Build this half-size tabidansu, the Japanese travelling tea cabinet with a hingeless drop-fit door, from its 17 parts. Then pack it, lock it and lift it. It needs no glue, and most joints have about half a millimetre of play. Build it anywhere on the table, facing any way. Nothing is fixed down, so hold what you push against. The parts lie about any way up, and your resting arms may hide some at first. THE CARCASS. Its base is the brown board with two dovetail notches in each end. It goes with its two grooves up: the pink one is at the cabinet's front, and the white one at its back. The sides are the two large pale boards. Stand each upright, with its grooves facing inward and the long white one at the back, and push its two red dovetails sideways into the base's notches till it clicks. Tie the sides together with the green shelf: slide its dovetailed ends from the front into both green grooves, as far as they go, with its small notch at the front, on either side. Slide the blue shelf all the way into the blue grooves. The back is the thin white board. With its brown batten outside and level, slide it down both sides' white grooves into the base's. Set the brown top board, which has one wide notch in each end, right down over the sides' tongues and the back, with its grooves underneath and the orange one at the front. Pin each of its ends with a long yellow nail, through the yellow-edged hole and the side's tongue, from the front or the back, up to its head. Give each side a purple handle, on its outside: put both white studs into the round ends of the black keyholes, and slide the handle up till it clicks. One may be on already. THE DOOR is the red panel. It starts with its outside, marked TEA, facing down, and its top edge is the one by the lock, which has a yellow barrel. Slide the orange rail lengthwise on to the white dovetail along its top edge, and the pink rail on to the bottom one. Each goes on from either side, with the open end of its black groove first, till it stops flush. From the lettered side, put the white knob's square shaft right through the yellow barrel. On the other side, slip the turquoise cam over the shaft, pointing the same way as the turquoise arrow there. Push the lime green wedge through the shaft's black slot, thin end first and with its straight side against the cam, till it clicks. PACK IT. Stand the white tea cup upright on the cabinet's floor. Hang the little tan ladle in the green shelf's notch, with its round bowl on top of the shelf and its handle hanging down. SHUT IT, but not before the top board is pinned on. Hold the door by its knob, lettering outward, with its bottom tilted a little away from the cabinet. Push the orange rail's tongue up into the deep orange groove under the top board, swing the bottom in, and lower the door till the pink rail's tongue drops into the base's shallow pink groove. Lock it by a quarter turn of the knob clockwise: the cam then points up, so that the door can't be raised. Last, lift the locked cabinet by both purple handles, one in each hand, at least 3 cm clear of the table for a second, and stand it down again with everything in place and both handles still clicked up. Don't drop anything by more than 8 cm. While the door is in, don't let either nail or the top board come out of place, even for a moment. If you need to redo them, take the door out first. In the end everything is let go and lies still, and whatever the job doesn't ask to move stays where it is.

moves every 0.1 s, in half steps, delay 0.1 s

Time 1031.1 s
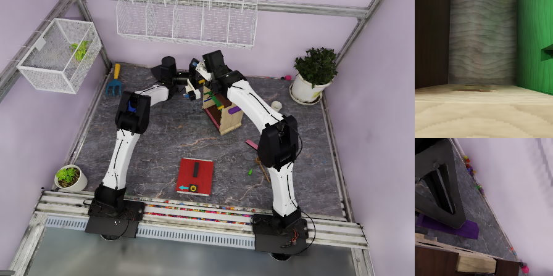C560 R516673420503560580551431551000 L511688430600499501501600500013

hold
hold
hold
hold
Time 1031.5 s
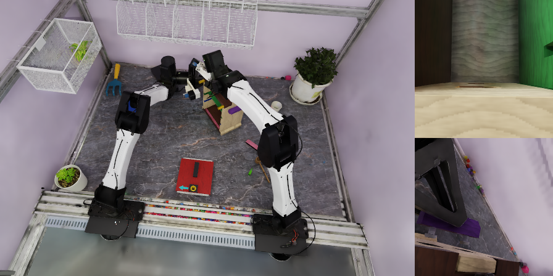C560 R516673420503560580551431551000 L511687430600499501501600501013

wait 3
L502504498
L504504498
L504504498
L504504498
L502506498
L502504500
L500506500
L500506500
L500504500
L500504500
L500504500
L500504500
L500504500
L500504500
L500504500
L500504500
L500504500
L500504500
L500504500
hold
